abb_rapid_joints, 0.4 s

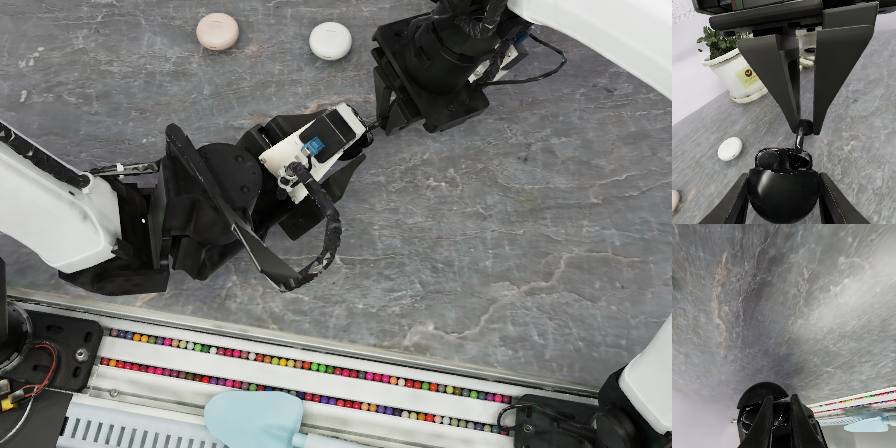R joints 39 98 79 -60 -16 88, 249 -47 114, -2 34 -94, -76 -61 -21, 15. L joints -68 91 19 54 -35 13, 224 5 98, 82 -52 -25, -57 -73 -38, 49. Camera -148 -61 695, 43 8 -90, 17 -99 0
T_ROB_R: MoveAbsJ [38.5,98.3,78.7,-60.4,-16.1,88.5], vmax, fine, tool0;
T_ROB_R: g_MoveTo 15.3;
T_ROB_L: MoveAbsJ [-67.6,90.5,19.5,54.4,-34.9,13.5], vmax, fine, tool0;
T_ROB_L: g_MoveTo 49.0;

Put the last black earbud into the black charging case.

T_ROB_R: MoveAbsJ [38.6,98.4,79.1,-60.4,-16.5,88.5], vmax, fine, tool0;
T_ROB_R: g_MoveTo 11.9;
T_ROB_L: g_MoveTo 6.4;
